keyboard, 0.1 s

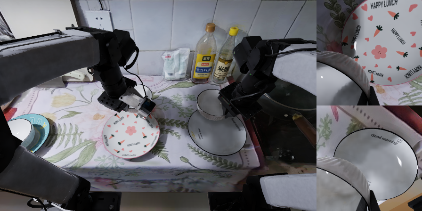R 210 434 323, -9 98 15, 55 18 -82, 5. L -108 431 349, 8 99 12, -51 14 -85, 5. Camera 544, -1 77 64, 100 1 0

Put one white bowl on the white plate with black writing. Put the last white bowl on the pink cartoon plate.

R> d4 f6 s8 x4 L> a3 f3 s16 x5
